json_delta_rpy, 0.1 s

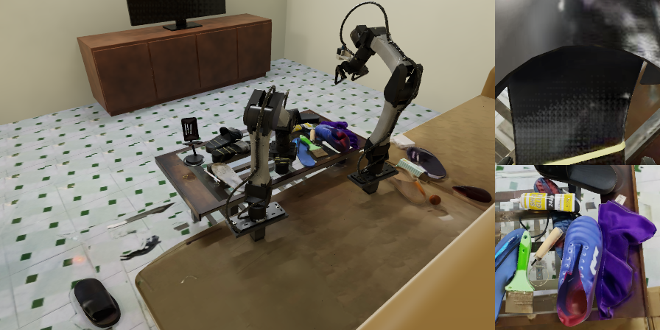R 287 -321 318, 49 2 -87, 1 -100 -1, 93. L 225 25 48, 28 -25 -93, -66 -75 1, 71. Camera -754 717 826, 73 -39 -56, -47 -88 -1

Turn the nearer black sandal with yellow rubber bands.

{"left": {"position": {"x": -1.6, "y": -4.2, "z": 0.9}, "rotation": {"roll": -0.1, "pitch": -0.1, "yaw": 3.5}, "grip": 0.58}}
